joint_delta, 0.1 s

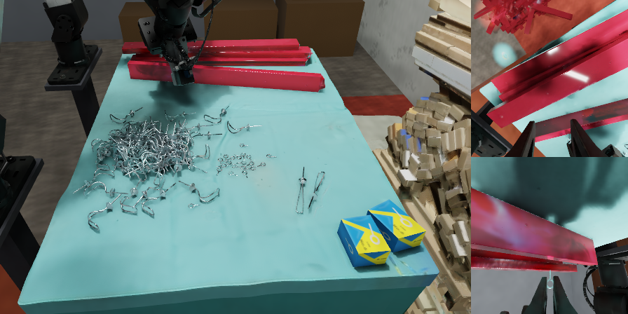R joints 46 116 82 -41 -37 115, 226 148 69, -28 57 -77, -90 -44 0, 7. L joints 0 80 61 -68 -4 -60, 235 244 113, 4 7 -100, 87 -49 0, 37. Camera 331 -604 391, 6 76 -64, 100 -7 0

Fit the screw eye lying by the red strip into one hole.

R502503478512502501495 L500500500500500500499
